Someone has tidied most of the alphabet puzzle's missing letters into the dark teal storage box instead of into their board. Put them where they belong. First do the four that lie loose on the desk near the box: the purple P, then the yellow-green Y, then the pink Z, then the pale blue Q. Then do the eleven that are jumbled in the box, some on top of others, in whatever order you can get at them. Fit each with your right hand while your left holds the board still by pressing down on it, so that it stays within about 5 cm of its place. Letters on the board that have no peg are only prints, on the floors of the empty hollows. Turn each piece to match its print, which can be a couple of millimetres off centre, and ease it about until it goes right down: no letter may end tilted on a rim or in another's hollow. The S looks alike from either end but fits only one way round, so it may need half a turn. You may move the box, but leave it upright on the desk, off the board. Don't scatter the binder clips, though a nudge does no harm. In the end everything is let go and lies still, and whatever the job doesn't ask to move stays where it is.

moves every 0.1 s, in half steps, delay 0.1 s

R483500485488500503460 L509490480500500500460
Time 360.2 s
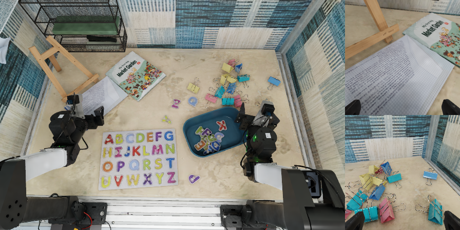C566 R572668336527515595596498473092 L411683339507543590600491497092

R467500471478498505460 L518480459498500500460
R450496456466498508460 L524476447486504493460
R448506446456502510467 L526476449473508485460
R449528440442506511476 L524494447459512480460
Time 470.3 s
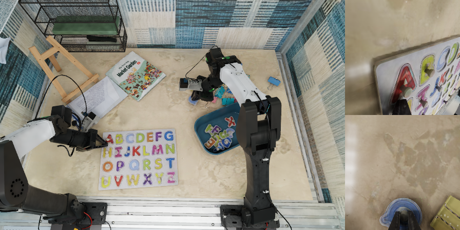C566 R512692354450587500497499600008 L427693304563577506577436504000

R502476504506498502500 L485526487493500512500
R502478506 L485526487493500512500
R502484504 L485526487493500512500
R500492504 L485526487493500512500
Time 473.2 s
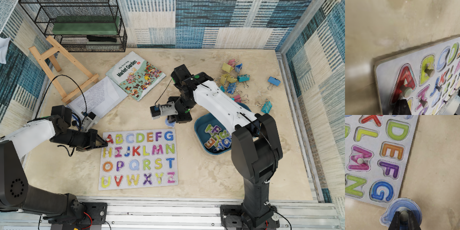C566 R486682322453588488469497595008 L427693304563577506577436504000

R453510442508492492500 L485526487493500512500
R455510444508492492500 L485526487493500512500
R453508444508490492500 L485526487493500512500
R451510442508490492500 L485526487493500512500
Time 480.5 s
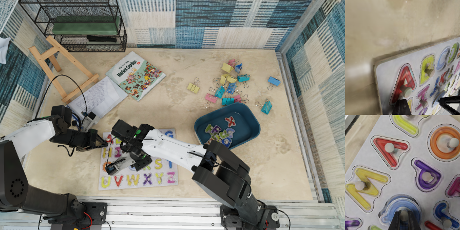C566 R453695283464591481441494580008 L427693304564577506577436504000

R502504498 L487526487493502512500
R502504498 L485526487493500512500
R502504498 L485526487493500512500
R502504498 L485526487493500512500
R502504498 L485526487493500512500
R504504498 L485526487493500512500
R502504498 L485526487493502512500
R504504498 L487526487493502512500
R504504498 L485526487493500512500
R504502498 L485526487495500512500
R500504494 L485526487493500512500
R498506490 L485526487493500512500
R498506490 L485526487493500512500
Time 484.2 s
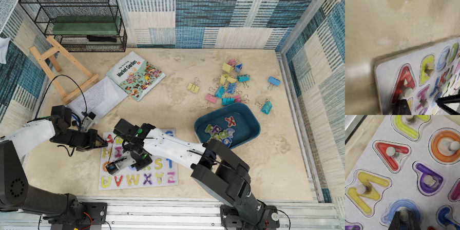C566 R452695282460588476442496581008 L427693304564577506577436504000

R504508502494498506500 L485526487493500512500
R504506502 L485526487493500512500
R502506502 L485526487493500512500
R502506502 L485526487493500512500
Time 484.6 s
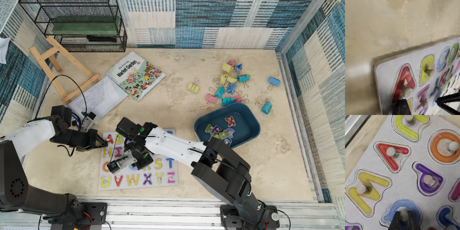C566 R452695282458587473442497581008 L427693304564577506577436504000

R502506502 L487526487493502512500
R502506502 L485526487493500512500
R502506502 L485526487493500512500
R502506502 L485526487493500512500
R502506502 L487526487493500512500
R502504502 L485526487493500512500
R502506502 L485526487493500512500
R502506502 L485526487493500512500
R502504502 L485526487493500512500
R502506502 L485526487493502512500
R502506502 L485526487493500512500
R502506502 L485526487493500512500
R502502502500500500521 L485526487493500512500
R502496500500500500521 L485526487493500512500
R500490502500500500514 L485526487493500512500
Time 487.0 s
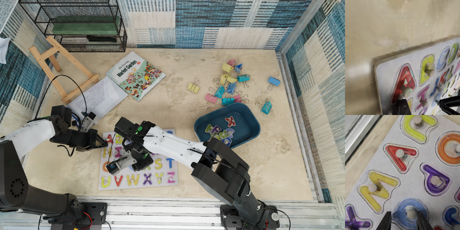C566 R454694280462587470441502580028 L427693304564577506577436504000

R491448514508502510500 L485526487495500512500
R491448514508502510500 L485526487495500512500
R491450514506502510500 L485526487493500512500
R489452515507502512500 L485526487493502512500
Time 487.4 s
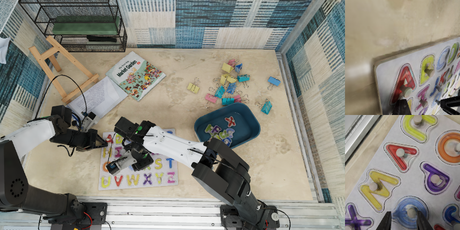C566 R454693280462588470441502580028 L427693304564577506577436504000

R490464510504500510500 L487526487493500512500
R496482506 L485526487493500512500
L485526487493500512500
R502506500 L485526487493500512500
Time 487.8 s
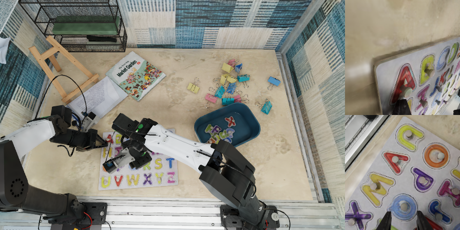C566 R452686281458587473441496581028 L427693304564577506577436504000

R500506498 L485526487493500512500
R500506498 L487526487493502512500
R500506498 L485526487493502512500
R500506498 L485526487493500512500
R500506498 L485526487495500512500
R500506498 L485526487493500512500
R500506498 L485526487493500512500
R500506498 L485526487493500512500
R502482498498508498492 L485526487493500512500
R504458500498514498492 L487526487493500512500
R522428507498528498495 L485526487493500512500
R539400518500540498500 L485526487493500512500
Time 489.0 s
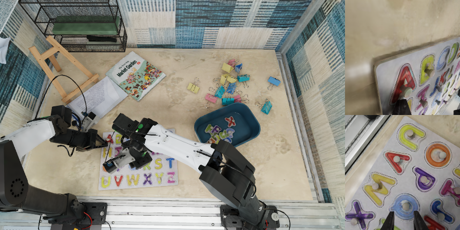C566 R453686281459587472442499582021 L427693304564577506577436504000

R561398529502548500500 L485526487493500512500
R580422536502550496500 L485526487493500512500
R580462532500544492500 L485526487493500512500
R580490532497542488500 L485526487493500512500
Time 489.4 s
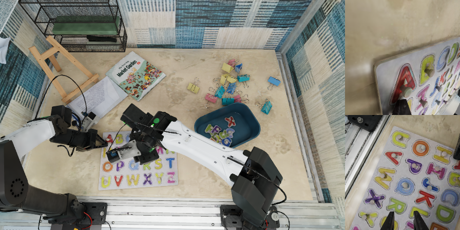C566 R460670285451585481459497591021 L427693304564577506577436504000

R582500532498542490500 L487526487493502512500
R576496533500538492500 L485526487493500512500
R576488537504538496500 L485526487493500512500
R574488541506540498500 L485526487493500512500
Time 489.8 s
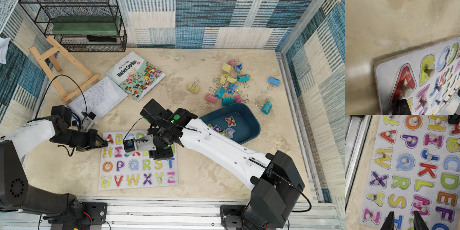C566 R472671289453587486477503597021 L427693304564577506577436504000

R570494535506536498500 L485526487493500512500
R572494539506538498500 L485526487493500512500
R572494543506540498500 L487526487493502512500
R568496539504538498500 L485526487493500512500
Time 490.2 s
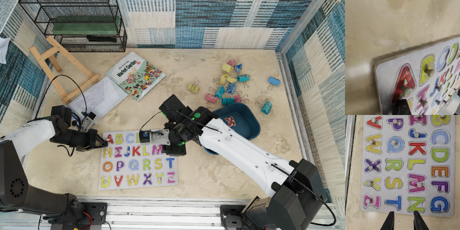C566 R484670294452588494494504600021 L427693304564577506577436504000

R572494541504538498500 L485526487493500512500
R574496541504538498500 L485526487493500512500
R570498535504536496500 L485526487493500512500
R574496537504538496500 L485526487493500512500
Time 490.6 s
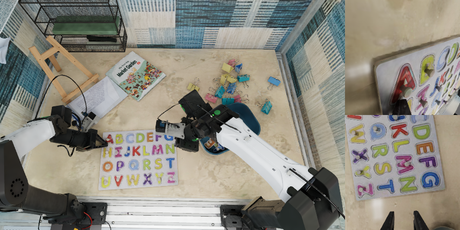C566 R495670300453588501512505599021 L427693304564577506577436504000

R576496537504538496500 L485526487493500512500
R574498535504536496500 L485526487493500512500
R576500535504536496500 L485526487493500512500
R580500532502538496500 L487526487493502512500
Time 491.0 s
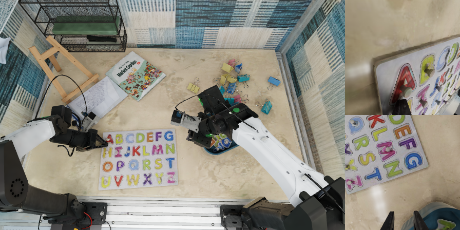C566 R506669305454588509530506595021 L427693304564577506577436504000

R573500529502534496500 L487526487493500512500
R575500531502536496500 L485526487493500512500
R579502530500538496500 L485526487493500512500
R573504527500534496500 L485526487493500512500
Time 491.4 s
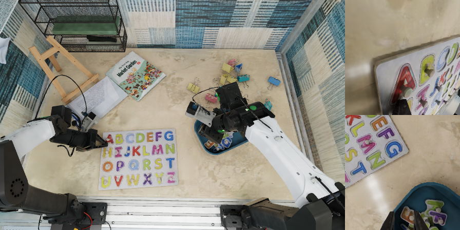C566 R518669311456588517546506589021 L427693304564577506577436504000

R575508527500536496500 L485526487493500512500
R569510523500534496500 L485526487493500512500
R569512523500532496500 L487526487493502512500
R549508520502524496500 L485526487493500512500
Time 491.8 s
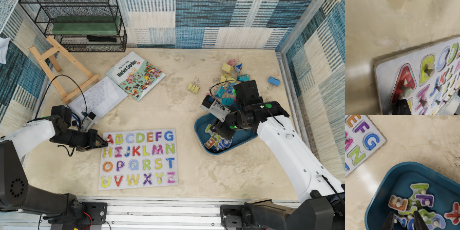C566 R529671315460589522560508579021 L427693304564577506577436504000

R535514516504520496500 L485526487493500512500
R527524513502518496500 L485526487493500512500
R529528513502520496500 L485526487493500512500
R527524515504520496500 L487526487493500512500
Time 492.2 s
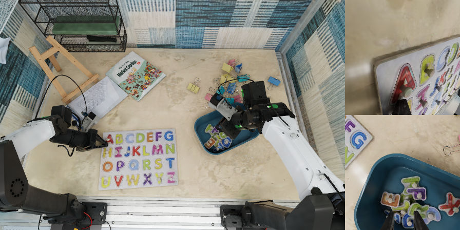C566 R534673317461589524567509574021 L427693304564577506577436504000

R525522517504518494500 L485526487493500512500
R523520515504516494500 L485526487493500512500
R523518515504514494500 L485526487493500512500
R523520515504514494500 L485526487493500512500
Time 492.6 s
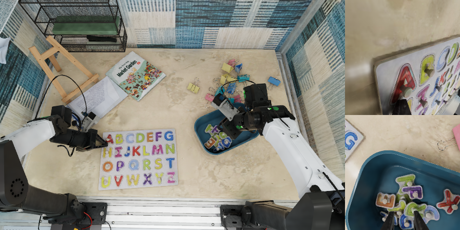C566 R536675318463589526571509570021 L427693304564577506577436504000

R523520513502514494500 L485526487493502512500
R519518511502512494500 L485526487493502512500
R516516509502510496500 L485526487493500512500
R512514507500508494500 L485526487495500514500
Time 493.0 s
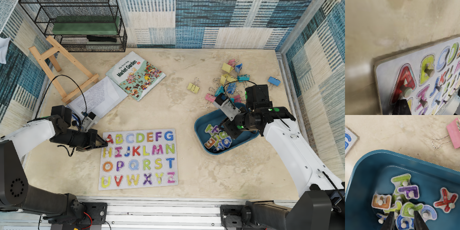C566 R537676319464589528573509567021 L427693304564577506577436504000

R512512505500508494500 L485526487495500514500
R510512506500506494500 L485526487493500512500
R510510506502506494500 L485526487493500512500
R508510504500506496500 L485526487493500512500
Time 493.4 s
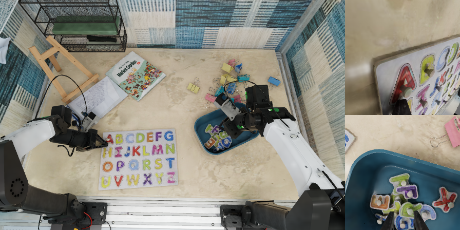C566 R538677319465589529574508566021 L427693304564577506577436504000

R506508502 L485526487493500514500
R504504502 L485526487493500514500
L485526487493500512500
L485526487493500512500
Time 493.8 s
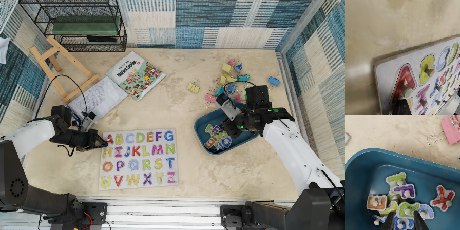C566 R539678320467589530576507565021 L427693304564577506577436504000

L485526487493500514500
L485526487493500512500
R496526502 L485526487493500512500
R494548504 L483526487493500514500
R492560506 L485526487493500514500
R491552512502500498500 L485526487493500512500
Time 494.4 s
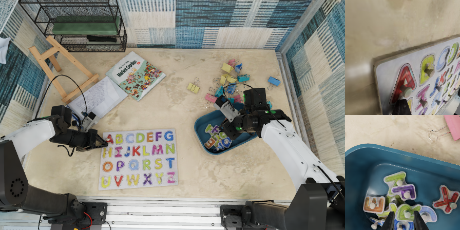C566 R539683319467590528576508564021 L427693304564577506577436504000

R491534518 L485526487493500512500
R493516518508498500500 L485526487493500514500
R493512514506498500500 L485526487493500512500
R493512512 L485526487493500512500
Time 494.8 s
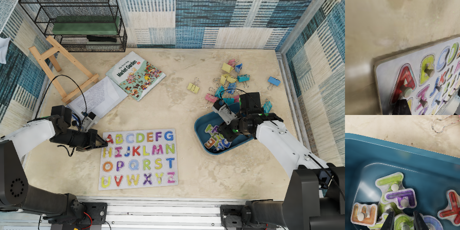C566 R539690320468590528577508563021 L427693304564577506577436504000

R492516508 L483526487493500514500
R490518504 L485526487493500514500
R490512504 L485526487493500514500
R490512504 L485526487493500514500
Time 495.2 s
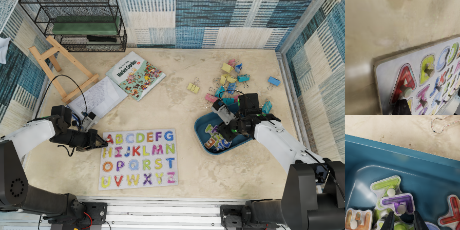C566 R539693321468590528577507563021 L427693304564577506577436504000

R492512504 L483526487493500514500
R492512502 L483526487493500514500
R492508502 L483526487493500512500
R492502504 L483526487493500512500
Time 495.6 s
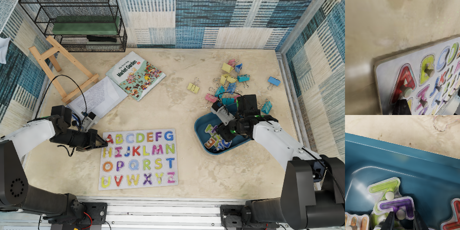C566 R539695321468590529577507563021 L427693304564577506577436504000

R492498502 L483526487493500514500
R494498500 L485526487493500514500
R494498500 L485526487493500512500
R494498500 L485526487493500512500
R494498500 L485526487493500514500
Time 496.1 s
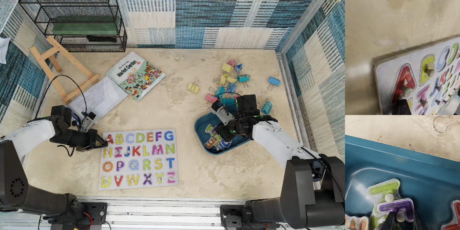C566 R538695321468590529577507564021 L427693304564577506577436504000

L485526487493500514500
L485526487493500512500
L483526487493500512500
L485526487493500514500
L485526487493500514500
L485526487493500512500
L483526487493500512500
R500498502500500500494 L483526487493500514500
R500498502500500500494 L485526487493500514500
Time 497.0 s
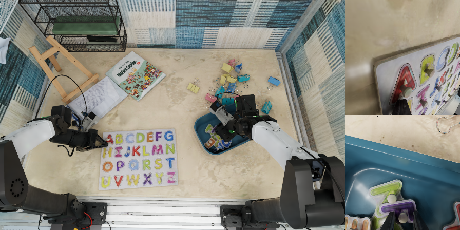C566 R538695321468590529576507564020 L427693304564577506577436504000

R500498502500500500490 L485526487493500512500
R500498502500500500492 L485526487493500512500
R500498502500500500494 L485526487493500514500
R500498502500500500495 L485526487493500514500
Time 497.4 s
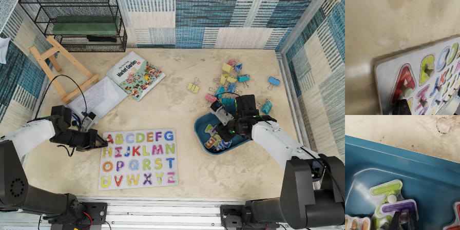C566 R538695321468590529576507564009 L427693304564577506577436504000

R500498502500500500495 L485526487493500514500
R500498502500500500495 L483526487493500514500
R502490500500500500504 L483526487493500514500
R504482498 L483526487493500512500
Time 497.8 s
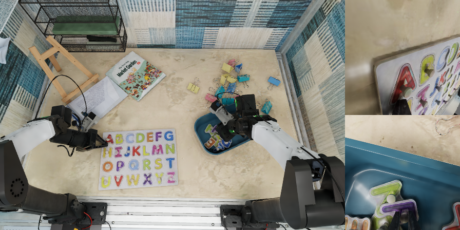C566 R538695322468590529576507564008 L427693304564577506577436504000

R506454494 L483526487493500514500
R510428490 L483526487493500514500
R511406487 L485526487493500514500
R513398483 L483526487493500514500
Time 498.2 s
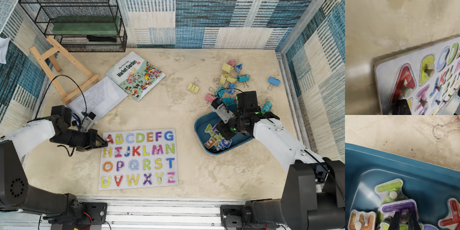C566 R538689322468590529576507564008 L427693304564577506577436504000

R511434481 L483526487493500514500
R509470478 L483526487493500514500
R505494476494498500500 L483526487493500514500
R505498482 L483526487493500514500
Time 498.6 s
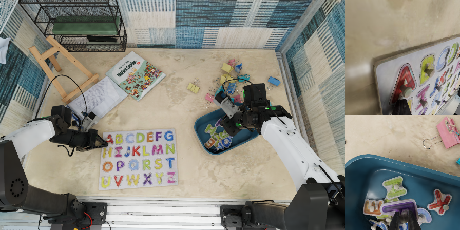C566 R539678322468590530577506564008 L427693304564577506577436504000

R503496488 L483526487493500514500
R504494492 L483526487493500514500
R502494492 L485526487493500512500
R500496494 L483526487493500514500
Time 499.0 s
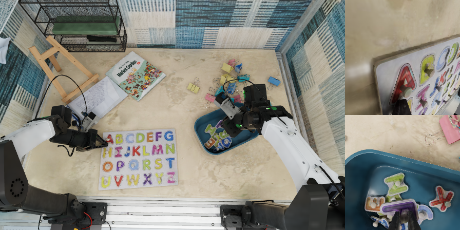C566 R539678321468590529577506564008 L427693304564577506577436504000

R500500494 L485526487493500514500
R498504494 L485526487493500514500
R498504496 L483526487493500514500
L483526487493500514500
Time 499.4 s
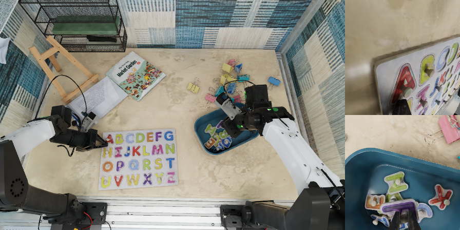C566 R539678320468590529576506564008 L427693304564577506577436504000

L483526487493500514500
L483526487493500514500
L483526487493500512500
L483526487493500514500
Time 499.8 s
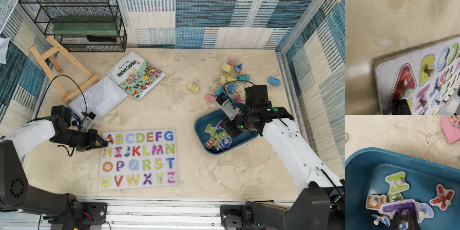C566 R539678320468590529576507564008 L427693304564577506577436504000

R486482499498492498500 L485526487493500514500
R474462499498486498500 L485526487493500512500
R448454498500478496500 L483526487493500514500
R426458499500474496500 L483526487493500514500
R422474492496474494500 L485526487493500514500
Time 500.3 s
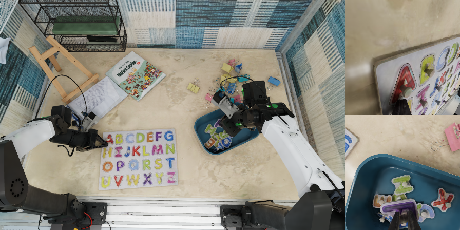C566 R534673320466590527572506570008 L427693304564577506577436504000

R424488491494476490500 L483526487493500512500
R424498495493478488500 L483526487493500514500
R428504497495480488500 L483526487493500514500
R426506499495482488500 L485526487493500512500
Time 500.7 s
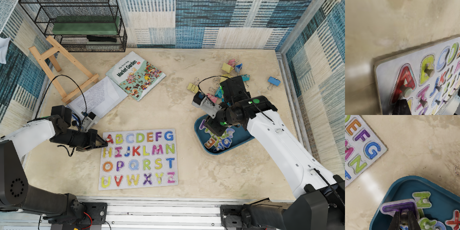C566 R520669317463591520558506581008 L427693304564577506577436504000

R426504501497482488500 L485526487493500512500
R426504505499484488500 L485526487493500514500
R424506503499482488500 L485526487493500514500
R422508504499482488500 L485526487493500512500
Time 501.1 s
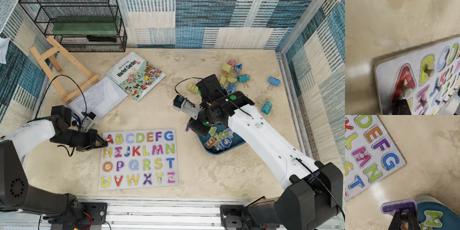C566 R506669315463592514546505588008 L427693304564577506577436504000

R424508503499482488500 L483526487493500514500
R424516503499482488500 L483526487493500514500
R424522501501482488500 L485526487493500514500
R428528501501482488500 L483526487493500512500
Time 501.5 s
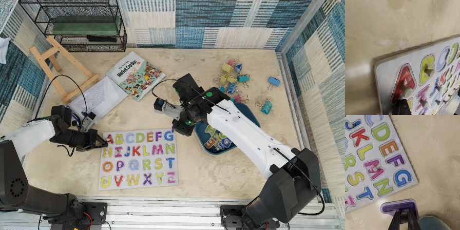C566 R492670314464593509535505594008 L427693304564577506577436504000

R434546501501480488500 L483526487493500514500
R440560505503478488500 L483526487493500514500
R448566506503478488500 L485526487493500512500
R460566510506480490500 L485526487493500512500
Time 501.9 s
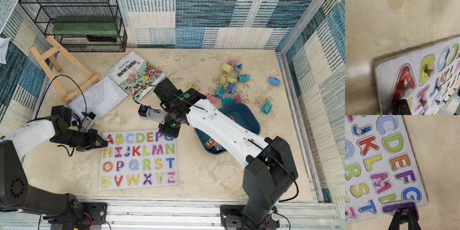C566 R482677312467594503524505597008 L427693304564577506577436504000

R473558515508484494500 L485526487493500514500
R483548519510488496500 L485526487493500514500
R487546517510490496500 L485526487493500514500
R492548510506490494500 L483526487493500514500
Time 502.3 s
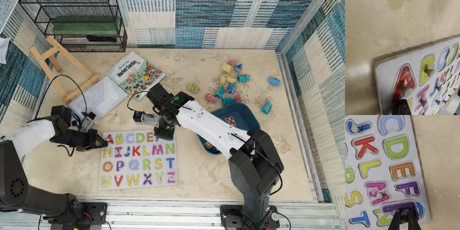C566 R478683312468595501516504599008 L427693304564577506577436504000

R494550506504492494500 L483526487493500514500
R496548504504492494500 L483526487493500512500
R496544504504494494500 L483526487493500512500
R496542504502496494500 L485526487493500514500
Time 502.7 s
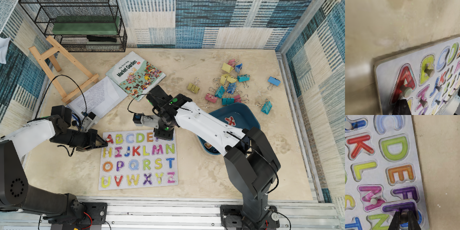C566 R477687313468595501513503599008 L427693304564577506577436504000

R496542504502496494500 L485526487493500514500
R498540502502498494500 L485526487493500512500
R500534500502498494500 L483526487493500514500
R498528502502498494500 L485526487493500514500
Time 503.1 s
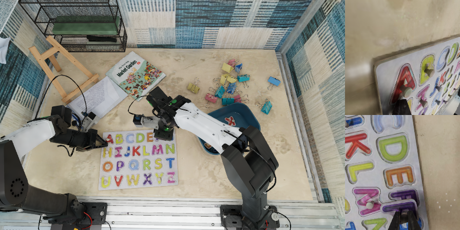C566 R477690313468595501512502599008 L427693304564577506577436504000

R498524502502498494500 L485526487493500514500
R498524502502498494500 L483526487493500514500
R498524502502498494500 L483526487493500514500
R500520502502500494500 L483526487493500514500
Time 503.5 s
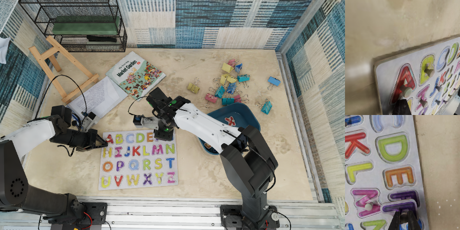C566 R477691313468595501511502599008 L427693304564577506577436504000

R500512502 L483526487493500514500
R500504502 L483526487493500514500
L483526487493500514500
L483526487493500514500
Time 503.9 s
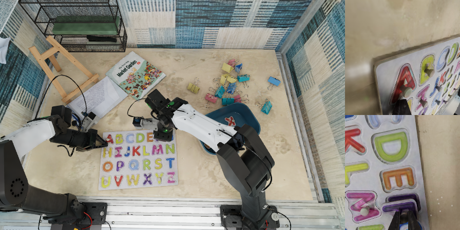C566 R477693313471596502511501599008 L427693304564577506577436504000

L483526487493500514500
L483526487493500514500
L483526487493500514500
R502504500 L483526487493500514500
R502508502498498504500 L483526487493500514500
R502510502 L483526487493500514500
R502510500 L483526487493500514500
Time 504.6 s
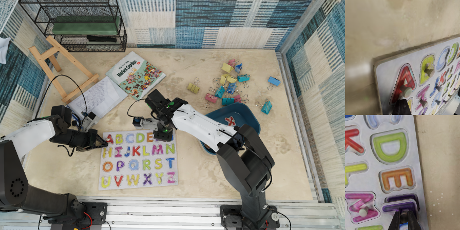C566 R477693313470596503511500599008 L427693304564577506577436504000

R498508498 L483526487493500514500
R498506498 L483526487493500514500
R500510500 L485526487493500512500
R500512498 L485526487493500514500
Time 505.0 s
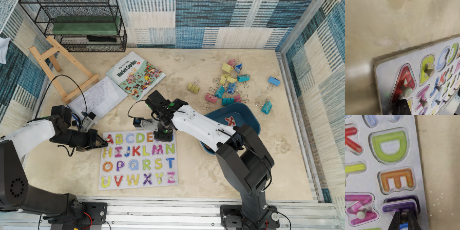C566 R477694313470595503511500599008 L427693304564577506577436504000

R500510498 L485526487493500514500
R500506498 L485526487493500514500
R498504498 L483526487493500514500
L483526487493500514500
